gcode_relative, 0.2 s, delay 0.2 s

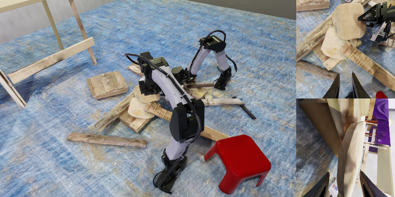R 330 31 69, 61 74 -30, 13 28 95, 55. L 250 219 243, 26 -29 -92, -69 -73 4, 21. Camera -99 756 844, 39 -59 -70, -83 -55 0

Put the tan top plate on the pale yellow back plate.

T1 G91 G1 X0.0 Y0.0 Z0.0 A0.0 B0.0 C0.0 S55.8
T2 G91 G1 X7.4 Y-2.5 Z1.9 A-0.5 B-1.1 C-1.0 S20.9
